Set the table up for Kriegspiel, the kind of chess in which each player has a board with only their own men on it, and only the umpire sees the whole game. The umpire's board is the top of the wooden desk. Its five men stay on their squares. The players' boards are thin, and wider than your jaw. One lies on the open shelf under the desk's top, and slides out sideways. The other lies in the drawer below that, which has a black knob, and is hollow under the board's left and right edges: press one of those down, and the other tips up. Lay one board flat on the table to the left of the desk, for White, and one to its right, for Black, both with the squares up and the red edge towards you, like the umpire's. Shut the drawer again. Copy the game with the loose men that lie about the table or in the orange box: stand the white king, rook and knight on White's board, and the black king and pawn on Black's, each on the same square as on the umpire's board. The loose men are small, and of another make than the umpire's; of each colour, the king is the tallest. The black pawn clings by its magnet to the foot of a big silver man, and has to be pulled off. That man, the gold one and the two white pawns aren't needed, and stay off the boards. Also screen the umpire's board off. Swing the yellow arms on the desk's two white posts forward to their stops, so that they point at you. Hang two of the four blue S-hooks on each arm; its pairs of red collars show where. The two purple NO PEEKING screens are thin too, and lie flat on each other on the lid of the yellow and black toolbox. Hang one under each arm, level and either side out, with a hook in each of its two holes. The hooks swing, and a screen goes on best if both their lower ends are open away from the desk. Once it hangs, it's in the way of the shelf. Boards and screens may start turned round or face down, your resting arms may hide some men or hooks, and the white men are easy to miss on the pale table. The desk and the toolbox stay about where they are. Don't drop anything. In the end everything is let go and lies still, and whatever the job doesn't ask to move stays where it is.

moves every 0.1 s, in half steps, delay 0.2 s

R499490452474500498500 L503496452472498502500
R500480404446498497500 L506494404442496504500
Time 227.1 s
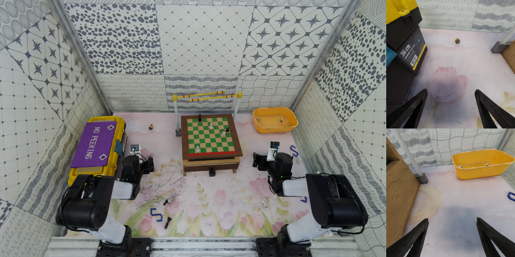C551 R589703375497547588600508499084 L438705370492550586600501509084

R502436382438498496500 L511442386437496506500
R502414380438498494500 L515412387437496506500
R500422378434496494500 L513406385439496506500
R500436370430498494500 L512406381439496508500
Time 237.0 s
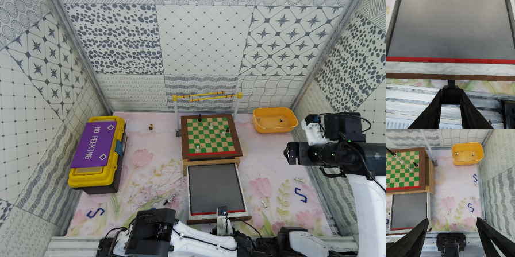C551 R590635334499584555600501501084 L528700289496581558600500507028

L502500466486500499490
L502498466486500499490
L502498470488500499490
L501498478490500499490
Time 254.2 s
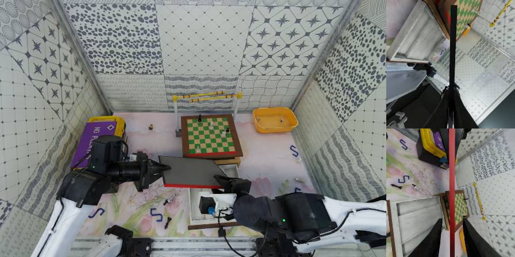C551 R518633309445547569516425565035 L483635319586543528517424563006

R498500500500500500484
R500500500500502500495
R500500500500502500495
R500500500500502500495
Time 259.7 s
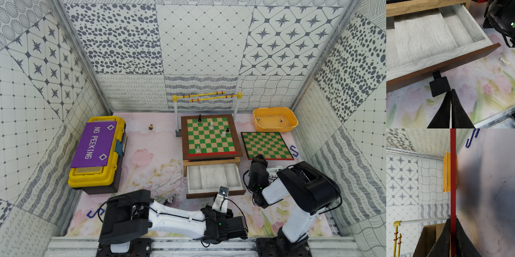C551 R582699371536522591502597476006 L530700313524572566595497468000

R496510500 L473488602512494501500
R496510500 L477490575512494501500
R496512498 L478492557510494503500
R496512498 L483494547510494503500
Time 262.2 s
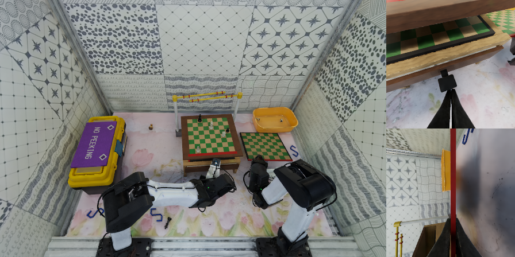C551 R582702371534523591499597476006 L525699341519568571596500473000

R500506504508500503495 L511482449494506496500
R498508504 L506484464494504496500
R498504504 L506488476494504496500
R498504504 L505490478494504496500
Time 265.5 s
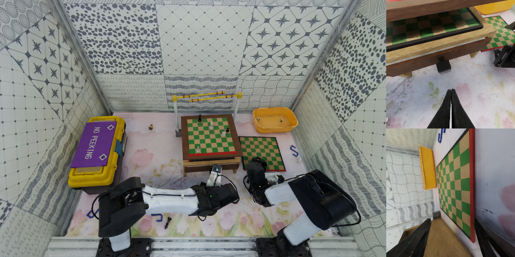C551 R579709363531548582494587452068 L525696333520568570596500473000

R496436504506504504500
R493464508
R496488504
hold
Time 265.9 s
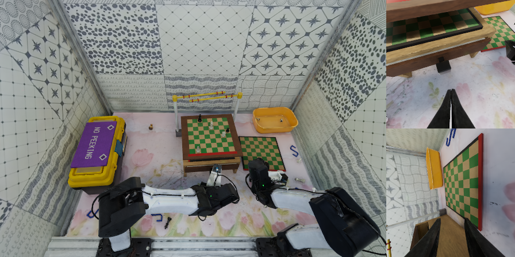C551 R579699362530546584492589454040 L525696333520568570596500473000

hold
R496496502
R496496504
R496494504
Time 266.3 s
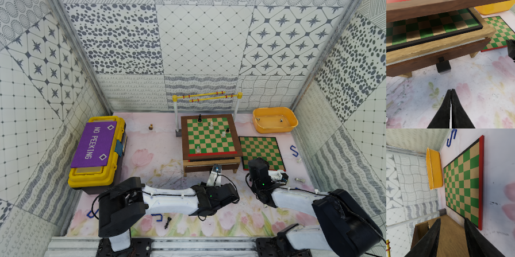C551 R579699361531547583493588452040 L525696333520568570596500473000

R498494504
R498496504
hold
hold
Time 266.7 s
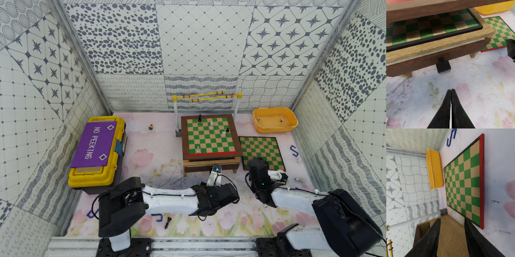C551 R578698361531547583491588454040 L525696333520568570596500473000

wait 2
R458470525522468507500 L478490507512512525500
R419438551545436517500 L457480511525524550500
R403434548555412518500 L435474512534534570500
R401438536557402512500 L419474511537538585500
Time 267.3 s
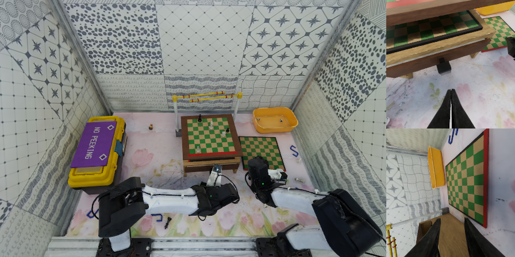C551 R576696363526543586491590457040 L525695334519567572596504471000

R412452522552410505500 L409482512536536591500
R417458515548416503500 L411486514536534595500
R441464510538440502500 L413486514534532594500
R465468508528460500500 L417482517534530592500
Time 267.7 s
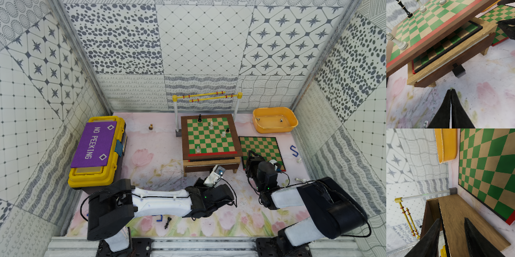C551 R566695370489528595497596471040 L516689336511558581582540460000

R478464501522474499500 L421476519532528590500
R484468497518482499500 L423474519532526590500
R488476497514486499500 L433478518528524588500
R490484495510490499500 L439484518524522588500
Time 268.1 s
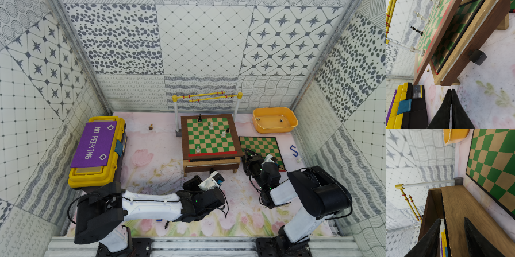C551 R562694372473519594500598480040 L505686337502546589550576459000

R494488496508492499500 L454490525519516571500
R494490496506492498500 L466492530516512557500
R496492496506494498500 L469502540508504535500
R498498496 L469512546501500520500
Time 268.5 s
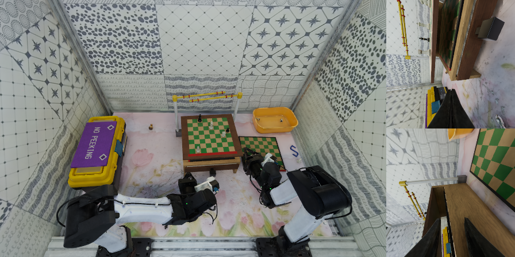C551 R561692372470516594500599483040 L497684339497535594513593466000

R498502496 L478516535497498510500
R500504496 L489522517495502508500
R502504496 L500526502494506506500
R502504498 L500528500494508506500
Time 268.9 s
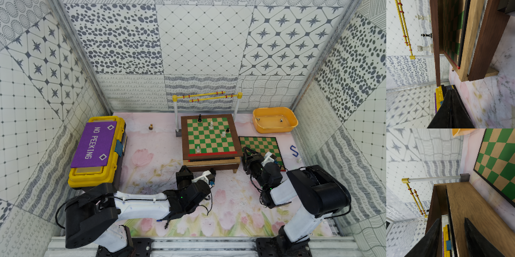C551 R561691372468514594501599486040 L492682346490530595505595470000

L498530498494506506500
L498530498494506506500
L500524498494504504500
L500514500
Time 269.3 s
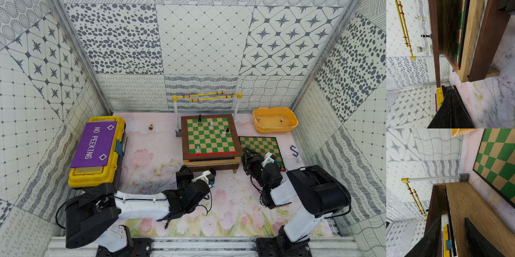C551 R561691371468514594501599486040 L493683346492531595504595470000

L500506500
L498504500
L496502500
L496502502
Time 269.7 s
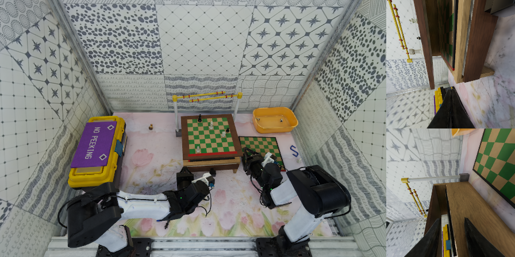C551 R561691371468514594501599486040 L493685345493533594502595468000

hold
hold
L505498514500502498500
L510496529502506496500
L510496539502506498500
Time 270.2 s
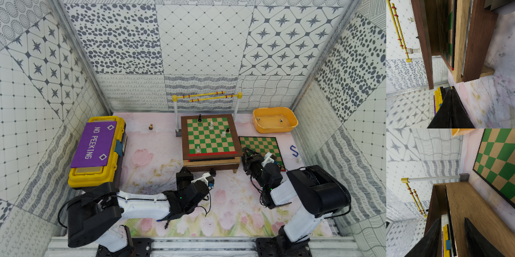C551 R561691371468514594501599486040 L493685346493533594502594467000

L507496541
L507494541
L507494541
L505490540502502498500
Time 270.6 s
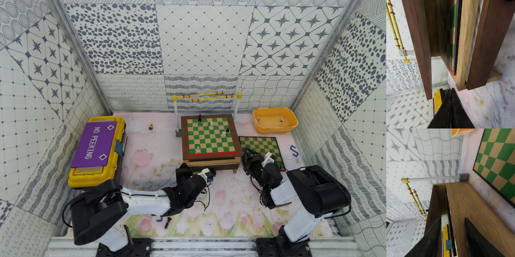C551 R561691371468514594501599486040 L492686351493533594502594467000

L505486540504500496500
L508492531504500498500
L513500521502502498500
L521500509
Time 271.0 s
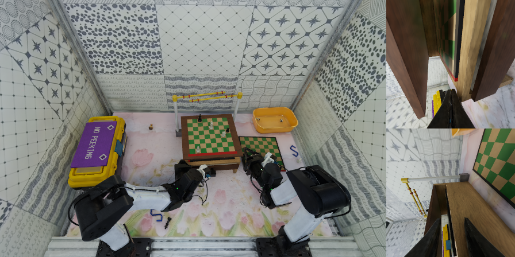C551 R561691371468514594501599486040 L490688357492534594502594466000

L528496506
L532496504
L534500504500500502500
L548502501
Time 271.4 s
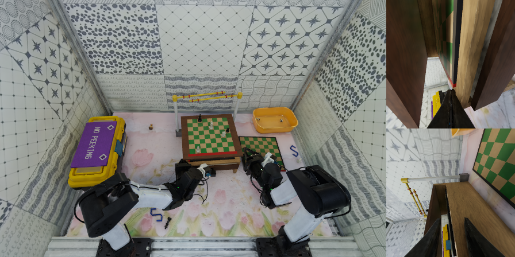C551 R561691371468514594501599485040 L491690358491533594502594467000

L560504500
L566504498
L568504496
L568504496496502506500
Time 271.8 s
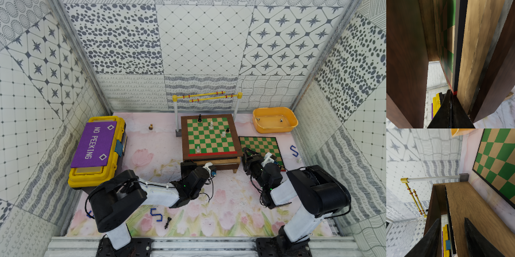C551 R561691371468514594501599485040 L497690360491532594503595468000

L569504494496502506500
L569504494496502506500
L567502494498502506500
L566496496500502502500
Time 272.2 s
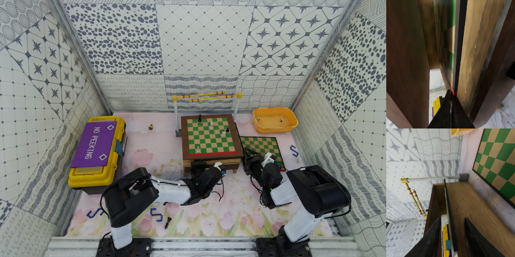C551 R561691371468514594501599485040 L508690360491533594502594467000

L566490498502502498500
L548490497
L528490496
L512490495
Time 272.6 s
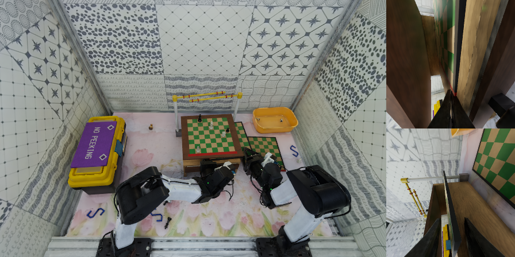C551 R561691371468514594501599485040 L517690361493533594502594467000

L510490495
L510490495
L510490495
L508490497
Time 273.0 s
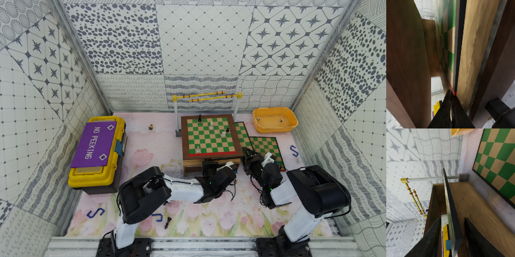C551 R561691371468514594501599485040 L519690361493533594503594467000

L504492498
L502496500
hold
hold
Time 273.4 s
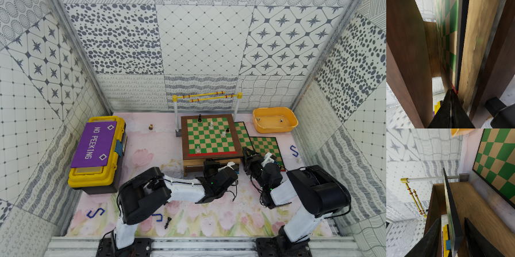C551 R561691371468514594501599485040 L520688360493533594503595468000

hold
R500500500500500500460 L490490471498498504500
R500500500500500500460 L482478441497494508500
R500500500500500500481 L495464428498498504500
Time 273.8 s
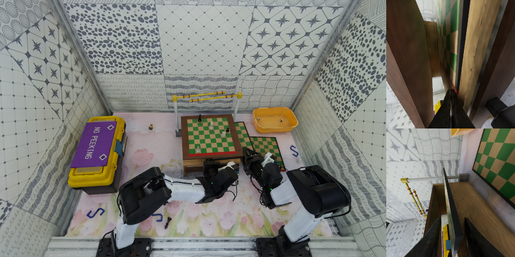C551 R561691371468514594501599485030 L520688360493532594502595468000

R500526500488500497495 L508448430500502496500
R500528500486500497495 L503454460503500492500
R500528498488500497495 L493466486502496494500
R500526500488500497495 L484478501502496496500
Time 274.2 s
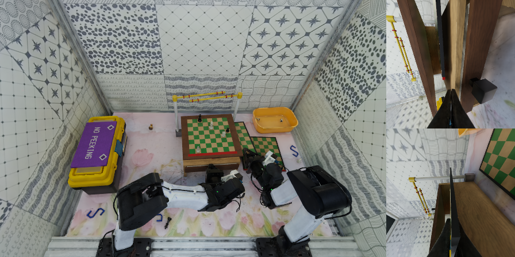C551 R561687372468509594499600491006 L522686349494533594499594466000

R500524500490500497495 L486480503
R500524500490500497495 L490478503
R500524500490500497495 L490478503
R500522500490500497495 L490482503
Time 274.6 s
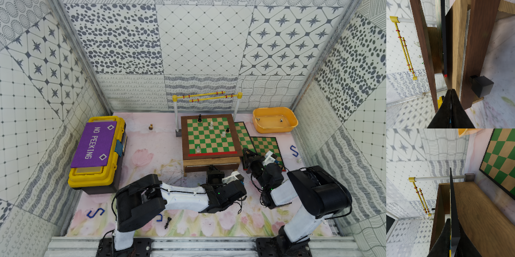C551 R561687372468509594499600491006 L522685348493533594500594467000

R500522500490500497495 L492490503
R500522500490500497495 L494500502
R500524500490500497495 L496506500
R500524500490500497495 L496506498
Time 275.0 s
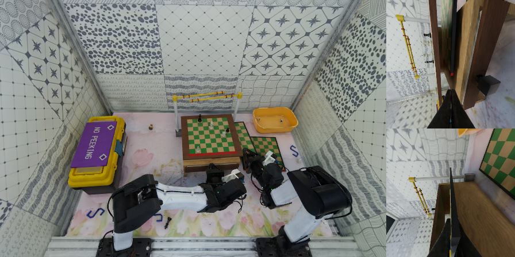C551 R561687372468509594499600491006 L522682348494532594503595468000

R500524498490500497495 L496506498
R500524500490500497495 L498504500
R500522500490500497495
R500524500490500497495
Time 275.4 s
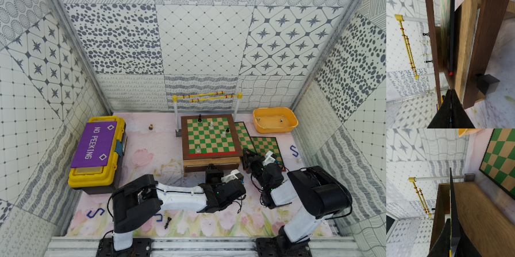C551 R561687372468509594500600490006 L521682348494532594502595468000

R500524500490500497495
R500522500490500497495
R500514496486500497495
R500504494482500495495
R500490494482500495495
R500484494486500497495
R501480492494494498495
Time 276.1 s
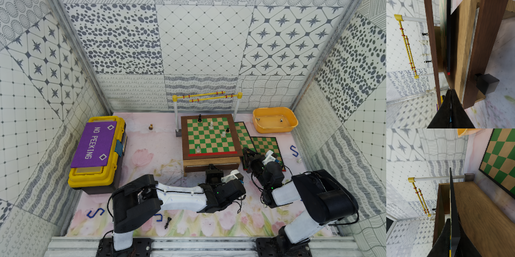C551 R561686372468512594500599487006 L521682348494532594502595468000

R501470492502490500495
R525478490504486500495
R547484489506484500495
R567486490506486498495
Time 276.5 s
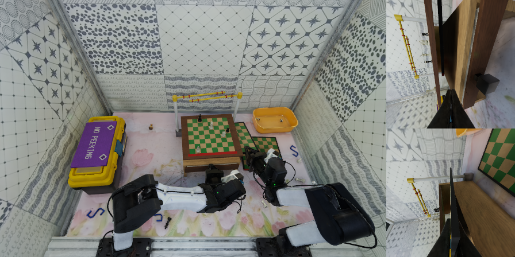C551 R562683371466517593501598482006 L521682348494532594502595468000

R577488489508490497495
R579490487508492497495
R581492489508492497495
R585490491508494495495
